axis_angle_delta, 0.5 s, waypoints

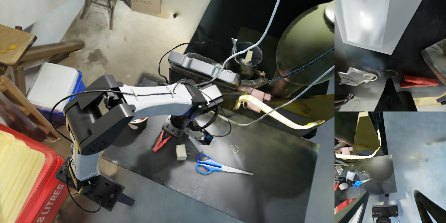R 273 -313 309, 48 -3 -88, -3 -100 1, 92. L 279 111 20, 0 18 -98, -100 5 1, 2. Camera 25 -6 814, 34 19 -92, 48 -88 -1

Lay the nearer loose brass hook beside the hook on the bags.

right position: 0.0 0.0 0.0
left position: 0.4 0.5 -0.5; rotation: 0.89 -0.07 0.44 1.2; gripper: 0.0
